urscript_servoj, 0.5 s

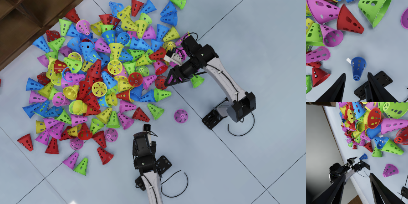R joints -6 87 81 -83 -58 9, 271 -112 246, 9 85 -52, -21 -49 -84, 57. L joints -29 52 45 -70 -1 19, 148 158 114, 21 -9 -97, -73 -67 -10, 51. Camera 206 40 1499, 4 -3 -100, -67 -74 0
servoj([-0.1074, 1.5107, 1.4083, -1.4545, -1.0102, 0.1551]) # right
rq_move(96) # right
servoj([-0.5031, 0.9047, 0.7901, -1.2147, -0.0161, 0.3402]) # left
rq_move(114) # left

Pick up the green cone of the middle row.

servoj([-0.1089, 1.5280, 1.3956, -1.4405, -1.0646, 0.1649]) # right
rq_move(93) # right
servoj([-1.3812, 1.3513, 0.7704, -0.8530, -0.8728, -0.1126]) # left
rq_move(172) # left
